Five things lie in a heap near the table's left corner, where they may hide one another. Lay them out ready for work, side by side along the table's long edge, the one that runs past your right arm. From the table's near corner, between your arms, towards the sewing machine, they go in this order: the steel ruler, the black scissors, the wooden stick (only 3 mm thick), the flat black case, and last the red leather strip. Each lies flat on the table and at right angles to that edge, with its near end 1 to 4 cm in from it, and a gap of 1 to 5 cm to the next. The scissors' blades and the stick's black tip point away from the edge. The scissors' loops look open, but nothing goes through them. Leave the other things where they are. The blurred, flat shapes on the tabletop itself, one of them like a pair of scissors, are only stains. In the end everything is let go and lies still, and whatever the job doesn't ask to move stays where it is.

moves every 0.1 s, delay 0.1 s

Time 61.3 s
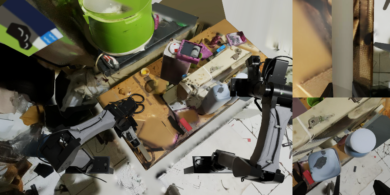C568 R594687338500586551600500499092 L482756302530594483419515443027

L497499495
L491505492496498507490
L485511489494497512490
L484515488493497514490
L484518489493498514490
L485515492495498512490
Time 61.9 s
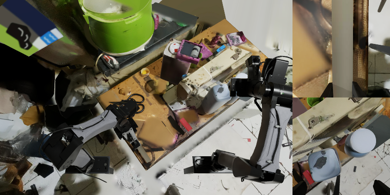C568 R594687338500586551600500499092 L481759299524594478419507442027

L486513494496499511490
L487510495497499510490
L487510495497499509490
L487508496497498509490
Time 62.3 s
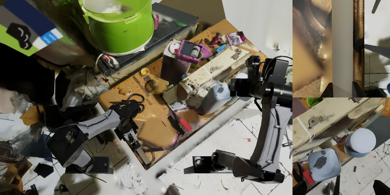C568 R594687338500586551600500499092 L481761298521594475418503442027

L488507497498498508490
L488506497498498508514
L488505498498499507514
L488504498499499507512
